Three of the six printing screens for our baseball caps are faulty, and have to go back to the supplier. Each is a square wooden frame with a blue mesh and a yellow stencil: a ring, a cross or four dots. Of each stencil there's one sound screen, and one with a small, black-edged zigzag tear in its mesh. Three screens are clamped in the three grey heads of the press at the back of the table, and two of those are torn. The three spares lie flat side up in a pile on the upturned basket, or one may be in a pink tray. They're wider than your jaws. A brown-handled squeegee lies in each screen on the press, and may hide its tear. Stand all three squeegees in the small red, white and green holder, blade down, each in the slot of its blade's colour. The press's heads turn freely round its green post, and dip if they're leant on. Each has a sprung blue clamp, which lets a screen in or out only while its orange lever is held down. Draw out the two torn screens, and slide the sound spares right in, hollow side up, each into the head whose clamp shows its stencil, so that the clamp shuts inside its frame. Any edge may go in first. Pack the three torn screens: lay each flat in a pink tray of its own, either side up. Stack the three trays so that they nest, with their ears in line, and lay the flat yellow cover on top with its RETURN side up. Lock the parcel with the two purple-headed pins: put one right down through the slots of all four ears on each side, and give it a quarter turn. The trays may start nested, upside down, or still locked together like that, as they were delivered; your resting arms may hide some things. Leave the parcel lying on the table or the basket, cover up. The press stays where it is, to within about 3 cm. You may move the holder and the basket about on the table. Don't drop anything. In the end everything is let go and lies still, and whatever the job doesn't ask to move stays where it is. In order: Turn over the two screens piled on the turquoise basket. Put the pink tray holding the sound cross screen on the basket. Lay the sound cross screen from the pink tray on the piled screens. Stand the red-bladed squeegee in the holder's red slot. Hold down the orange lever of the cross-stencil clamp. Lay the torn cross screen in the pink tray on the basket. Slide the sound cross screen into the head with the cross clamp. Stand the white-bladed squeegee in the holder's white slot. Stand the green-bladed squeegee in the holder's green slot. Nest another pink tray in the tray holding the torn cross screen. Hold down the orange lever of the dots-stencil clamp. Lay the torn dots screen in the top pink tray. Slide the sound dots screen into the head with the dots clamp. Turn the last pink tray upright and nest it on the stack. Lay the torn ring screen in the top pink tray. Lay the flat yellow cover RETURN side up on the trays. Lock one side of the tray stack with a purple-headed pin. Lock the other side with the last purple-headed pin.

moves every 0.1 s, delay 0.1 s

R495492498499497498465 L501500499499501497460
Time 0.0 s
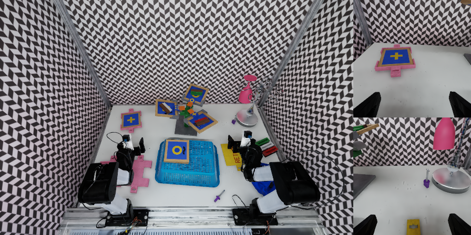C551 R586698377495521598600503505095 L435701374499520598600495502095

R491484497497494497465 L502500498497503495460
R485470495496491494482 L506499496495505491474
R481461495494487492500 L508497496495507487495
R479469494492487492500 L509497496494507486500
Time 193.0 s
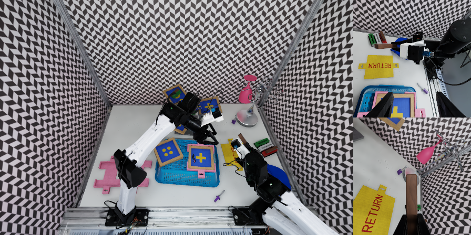C551 R584674349524532592572431505013 L541647341582551474490469405060

R527509510503525519490
R527507510503525519490
R527503510504525520490
R527501510505525520490
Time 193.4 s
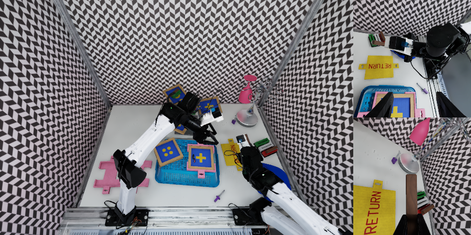C551 R592681352539540583582443489013 L541646341582551474490469405060

R527504509504525519490
R526507508503525518490
R525508509502524518490
R525509508501524518490
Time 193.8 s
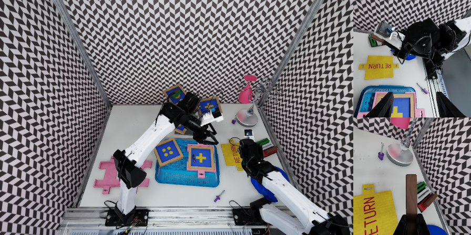C551 R599685356551547572585457469013 L541646341582551474490469405060

R525510508501523518490
R523511507501523518490
R522513507500523518490
R521514507499522518490
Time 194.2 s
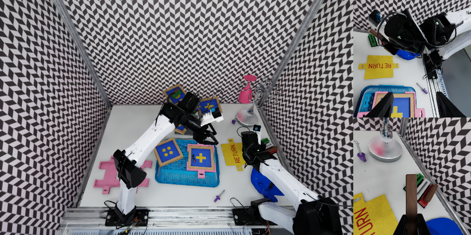C551 R607689360558557559581471449013 L541647341582551474490469405060

R522514506499522518490
R522515505499522518490
R521516505498523518490
R520516505498523517490
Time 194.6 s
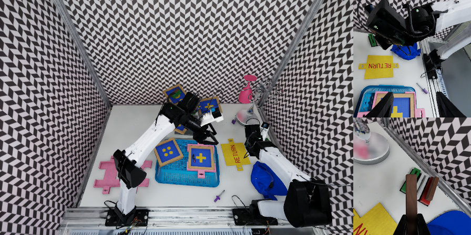C551 R615694364559567545571484432013 L541647341582551474490469405060

R520516504497522517490
R520517502497522517490
R520517502497522518490
R512512499497516513490
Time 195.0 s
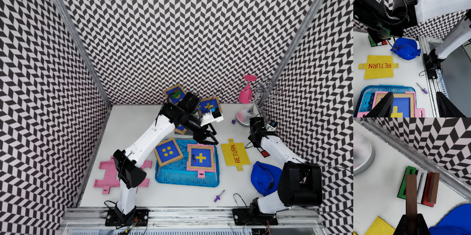C551 R622699368555577532556494418013 L541647341582551474490469405060

R510512497497514512490
R508511496496513511490
R512511497496513510490
R509509496496511508490
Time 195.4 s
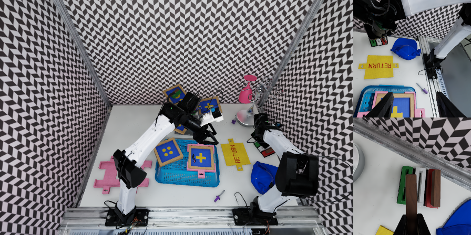C551 R625702370550583525545499411013 L541647341582551474490469405060

R506508493496508506490
R505507493496505504490
R506507493496504503490
R507508493496504502490
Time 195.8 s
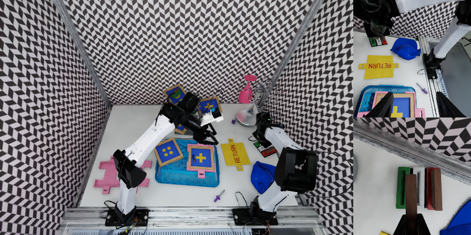C551 R627705369548585522540501409013 L541647341582551474490469405060

R508508494496504502490
R507507495497504502490
R506504496497503501490
R504501497498502501490
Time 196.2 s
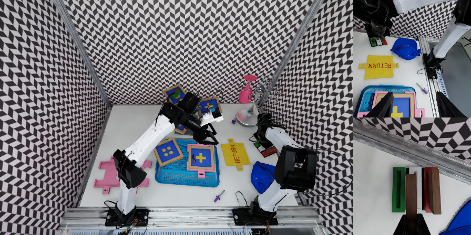C551 R628707369547586519538500408013 L541647341582551474490469405060

R503500497
R503500497
R503499497
R503500497
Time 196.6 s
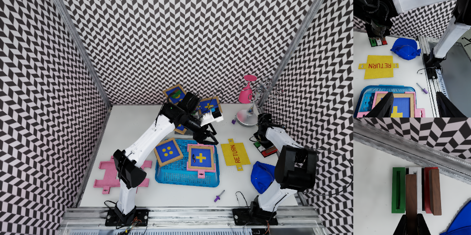C551 R628707369546587519538501407013 L541647341582551474490469405060

R501500496
R501501496
R500501497
hold
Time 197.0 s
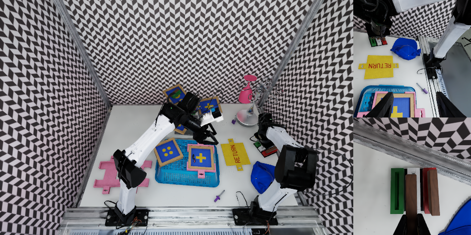C551 R629707368546587518537499407013 L541647341582551474490469405060

hold
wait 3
R501500501501500497490
R502501501502500494490
R505503501504500491490
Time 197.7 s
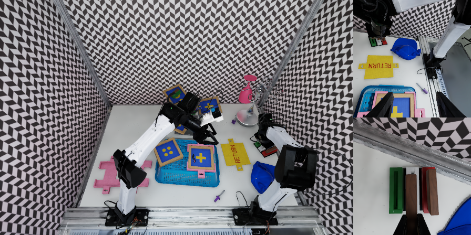C551 R629707368547587518537499407013 L541647341582551474490469405060

R507506500505500489490
R507504499504500489490
R505500503505499490490
R503499505505499492490
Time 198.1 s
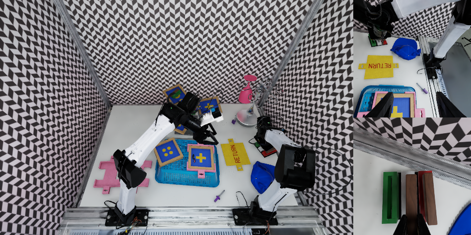C551 R631710367554582518535498406013 L541647341582551474490469405060

R502501503504499493490
R501501501503498495490
R500500501502498496490
R499499499501498497490
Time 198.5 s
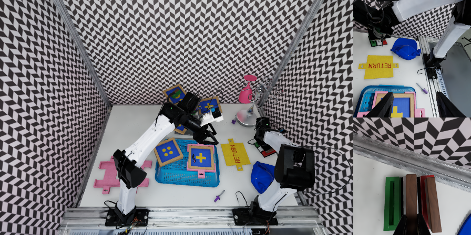C551 R632711368556580521535501406013 L541647341582551474490469405060

R499498499500498497490
R498498498500498497490
R498499498499498497490
R498498498
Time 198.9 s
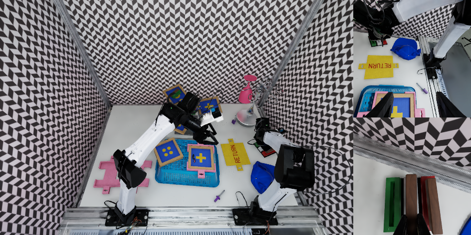C551 R632711368557579522535500406013 L541647341582551474490469405060

R499497499
R500496499
R500497499
R501497499
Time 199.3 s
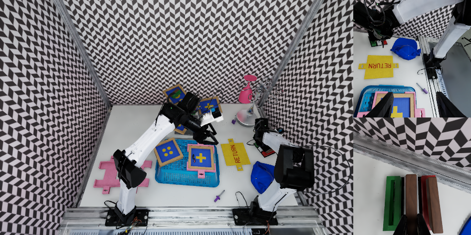C551 R632711368558578522536499407013 L541647341582551474490469405060

hold
hold
hold
hold
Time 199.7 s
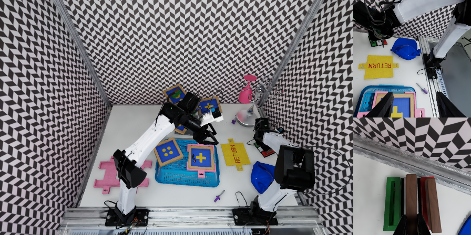C551 R632711368559578522536499407013 L541647341582551474490469405060

R499501499
R498501499501500499490
R498502499
R498504499
R499506500
R499507500
R500507500
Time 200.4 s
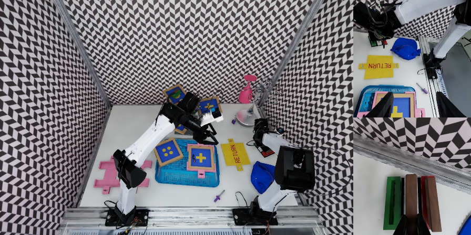C551 R632711368559577523537500407014 L541647341582551474490469405060

R500506499
R500506499
R500505499
R500505499
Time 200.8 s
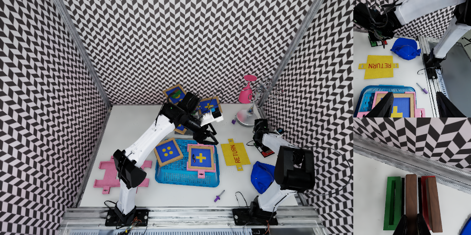C551 R632711368559577524537500407014 L541647341582551474490469405060

R500505499
R500505499
R500505499
R500504499
R500504499
R500503499
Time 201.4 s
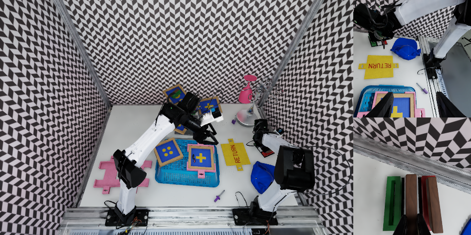C551 R632712368559577523537500407014 L541647341582551474490469405060

hold
hold
R498501499
R496501498
R494501498
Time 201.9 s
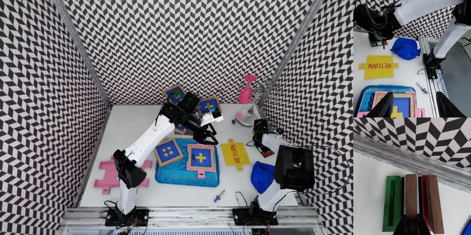C551 R631712368559577523537500407014 L541647341582551474490469405060

R493500498
R496499498499501502490
R498499498499501504490
R499500498498500507490
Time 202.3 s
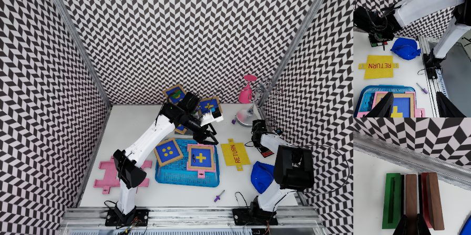C551 R630713368560577523536499407014 L541647341582551474490469405060

R499500500498500509490
R498501502497499511490
R499502502497500512490
R499505502497499510490
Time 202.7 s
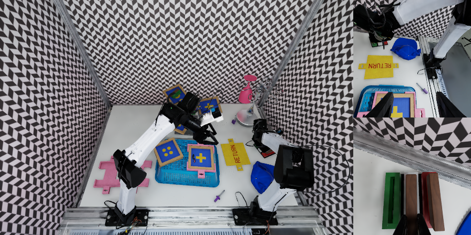C551 R630713367555581520536498407014 L541647341582551474490469405060

R499507502498499509490
R499506502499499507490
R499505502500499506490
R498507501499499506490
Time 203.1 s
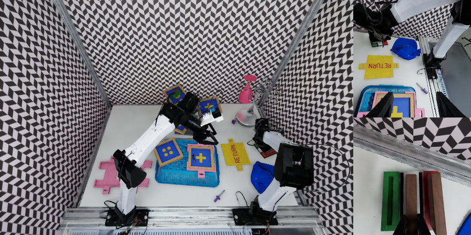C551 R630714367553583518535498407014 L541647341582551474490469405060

R498507501499499505490
R498507501499499505490
R498507501499499505490
R498507501499499505490
R498507501499499505490
R498507501499499505490
R498507501499499505490
R498507501499499505490
R498507501499499505514
R498507501499499505510
R498506501499499505508
R499500503501499504500
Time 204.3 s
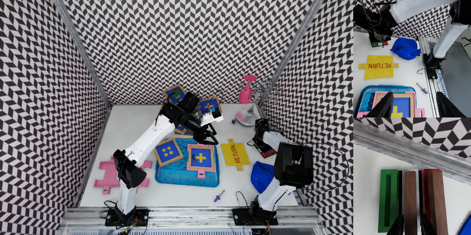C551 R630717366550585516535497407023 L541647341582551474490469405060

R499495505502499502500
R500494505
R501493505
R501488503 L496502509501497500494
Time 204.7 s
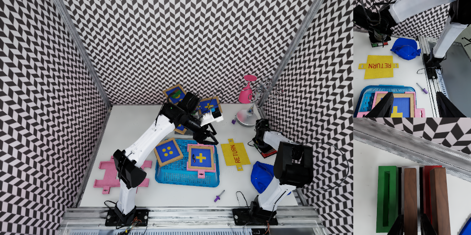C551 R630717367548586516536498407023 L541647341582551474490469405060

R501483502 L493504517503495501494
R501479501 L487505530505492501500
R501475500 L484504539508489501500
R501475499 L484505541509488502500
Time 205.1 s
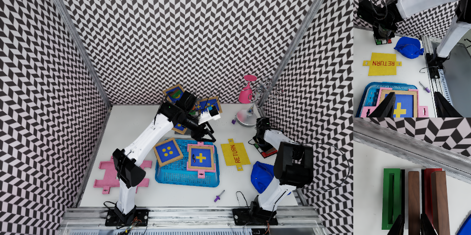C551 R630714368548586517536498407023 L537648347583552480496470405054

R500479498 L484508543510488502500
R500483497 L485507544511488502500
R500486497 L484508546511488502500
R501486498 L483507547511487503500
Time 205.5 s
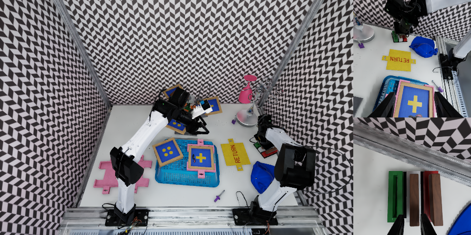C551 R630710368547586516537498407023 L532650360584554494508476403054

R501486499 L484509548511487503500
R501485499 L484512549510487504500
R501487500 L484514551510487504500
R501489500 L484516552510487504500
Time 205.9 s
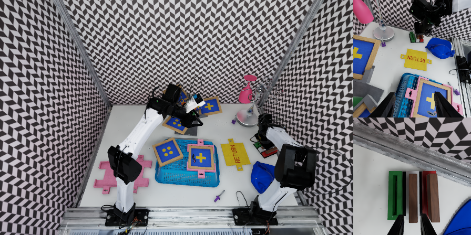C551 R630708367547587516537497407023 L525652372582556508521484404054

R501491500 L484513552510487504500
R501492500 L484510552511487503500
R501492500 L483509552511486503500
R501492500 L483506553512486503500
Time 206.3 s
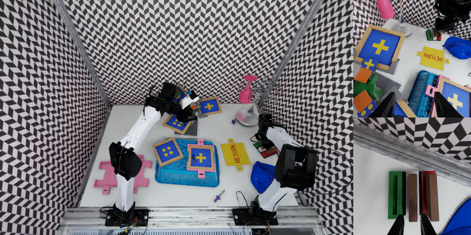C551 R630708367547587516537497407023 L520657386578558521533490406054

R501492500 L482504553512486503500
R501495500 L482504554512486503500
L482503554512485502500
L482502554512485502500
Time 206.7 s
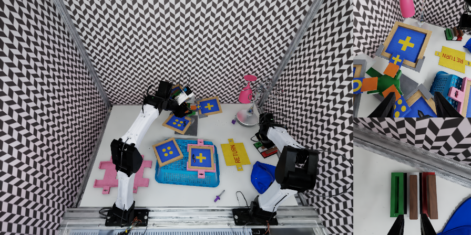C551 R630706368548586518537499407023 L514660399573559535544498410054

L482501554512485502500
L481500555512485502500
L480500554512485502500
L479501554512484503500
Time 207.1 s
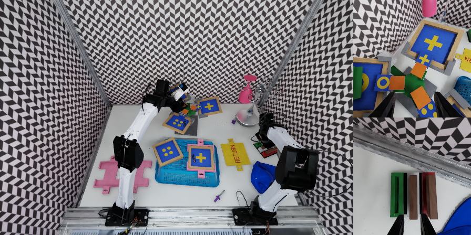C551 R630706368548586518536499407023 L508663413567557548555506417054

L479501553512484503500
L486498540510488502500
L486497536509489502500
L486496533508490501500
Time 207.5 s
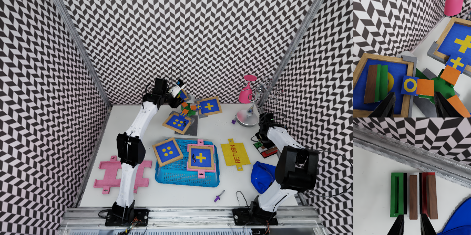C551 R630706368548586518536499407023 L503666424559556558563512424054

L485495534509490501500
L485498531507491501500
L486499527506492501500
L490498522506493501500
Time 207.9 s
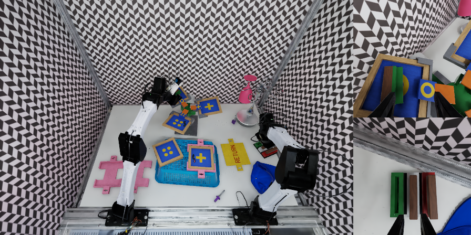C551 R630706368548586518536499407023 L500666431555553565568517428054

L491498517505494501500
L491497515504495501500
L490497516505495501500
L489498516504495501500
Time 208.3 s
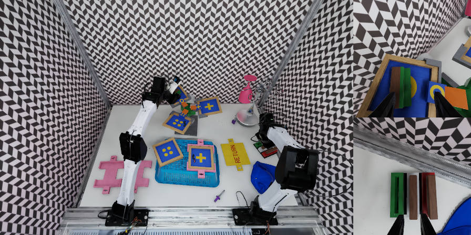C551 R630705367548586518536499407023 L498665434553552567569518430054

L488500514503495501500
L491500513503496501500
L493502510502497501500
L495501508502497501500
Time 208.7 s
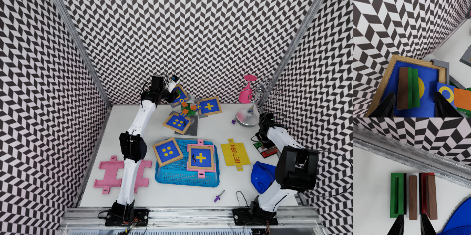C551 R630705367548586518536499407023 L496665436552551569571519432054

L497501507502497501500
L497501506502497501500
L497501506502497501500
L498501506
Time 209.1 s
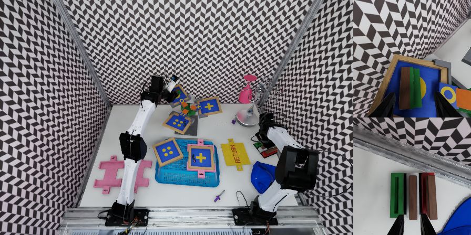C551 R630705367548586518536499407023 L495665436551551569571520433054

L499501505
L499501504
L500500502
hold
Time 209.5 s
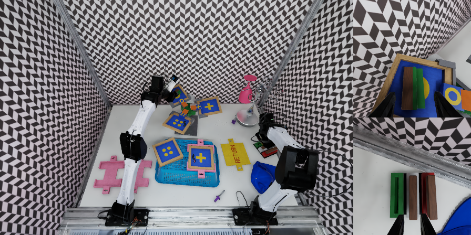C551 R630705367548586518536499407023 L495665438550550571572521434054

hold
hold
hold
hold
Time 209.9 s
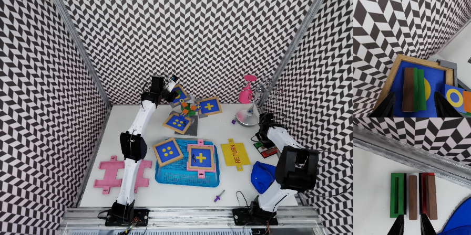C551 R630705367548586518536499407023 L495666438550550571572521434054

L500498499
L500497499
L500496499
L500496499
L500496499
L500496499
L501496499
L500496499
L500497499
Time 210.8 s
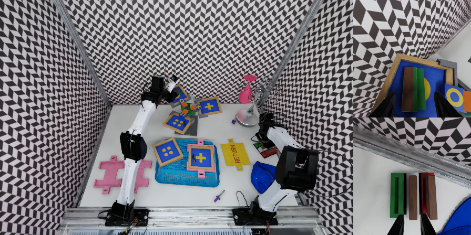C551 R630705367548586518536499407023 L495666438550550571572521434054

hold
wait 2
L498507500
L497513501500501501500
L497514501
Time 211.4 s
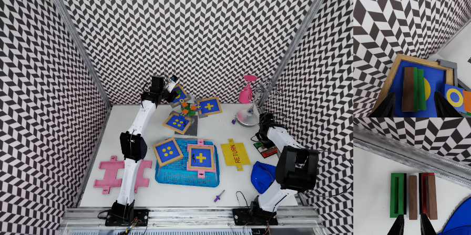C551 R630705367548586518536499407023 L495670438549552570572520434054

L496506502
L497497503505501499500
L497493503506502499500
L497491503506502499500
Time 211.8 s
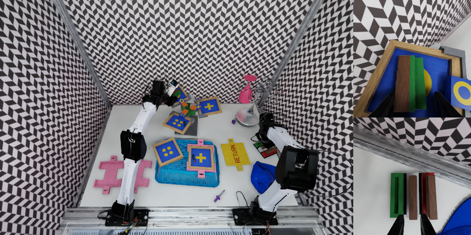C551 R630705367548586518536499407023 L494676438549554568572518434054

L496493502505501500500
L496495501504501500500
L496499501503501501500
L495502501503501501500
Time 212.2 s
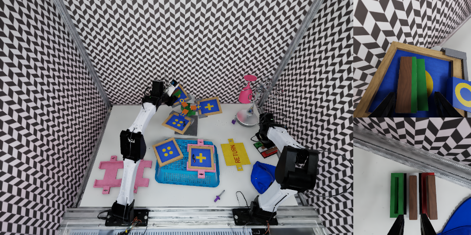C551 R630705367548586518536499407023 L494676439550551569572519433054

L495502501
L495501500
L495500500
L495501500
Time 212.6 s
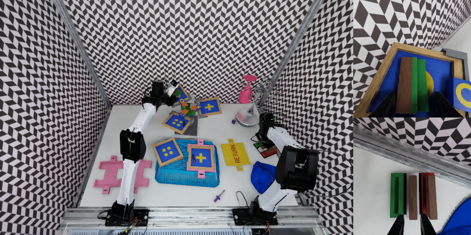C551 R630705367548586518536499407023 L495676439551550570572520433054

L494501499
L494501499
L495501499
L495502500
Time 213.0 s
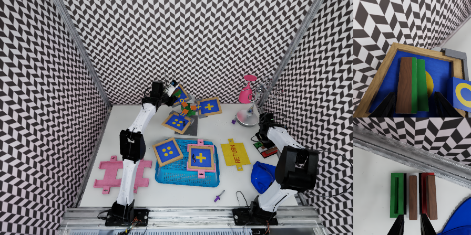C551 R630705367548586518536499407023 L494675439551550570571521433054

L496502501500499501460
L496502501500499501460
L496502501500499501462
L497502501499499501462
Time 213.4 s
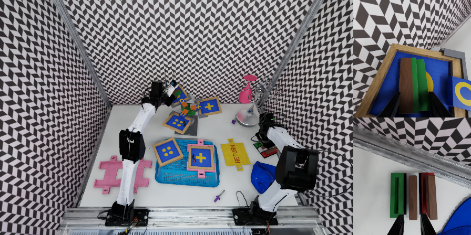C551 R630705367548586518536499407023 L494675439552549570571521433039

L499503501499499501462
L499502501
L499502501
L499502500
L499502501
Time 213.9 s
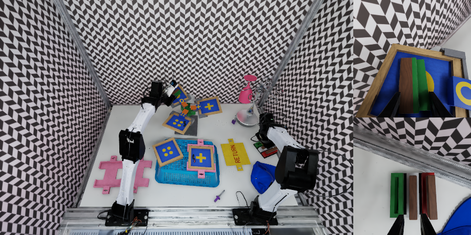C551 R630705367548586518536499407023 L494675439551550570571521433039

L500502501
L501502501
L501502501
L503503501
